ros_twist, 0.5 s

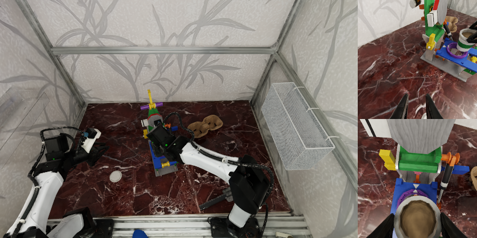R 320 0 170, 62 22 -75, 36 -93 2, 63. L 287 251 202, 66 -57 -49, -65 -76 0, 24. Camera -121 -72 892, 63 0 -78, -1 -100 0

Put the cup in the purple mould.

right_twist: {linear: {x: -0.001, y: -0.001, z: -0.002}, angular: {x: -0.01, y: 0.01, z: 0.00}}
right_gripper: {position: 0.057}
left_twist: {linear: {x: 0.000, y: 0.000, z: 0.000}, angular: {x: 0.00, y: 0.00, z: 0.00}}
left_gripper: {position: 0.024}
